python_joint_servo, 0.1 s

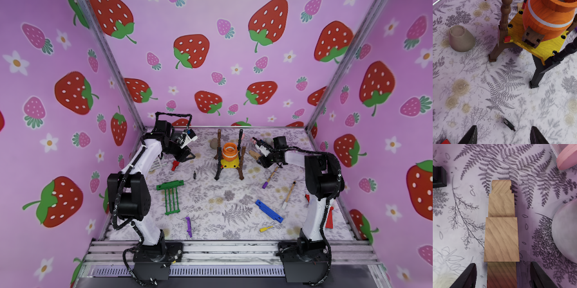R joints 5 117 71 -13 -19 -28, 468 -206 26, 46 36 -81, 63 -78 1, 50. L joints -3 99 84 -51 35 45, 395 186 185, 29 -60 -74, -84 -53 10, 49. Camera -124 55 882, 64 0 -77, 0 -100 -1
right.servo_j([0.095, 2.041, 1.237, -0.227, -0.333, -0.491])
right.gripper.move(0.050)
left.servo_j([-0.044, 1.734, 1.474, -0.898, 0.616, 0.793])
left.gripper.move(0.049)

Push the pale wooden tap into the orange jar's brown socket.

right.gripper.move(0.008)
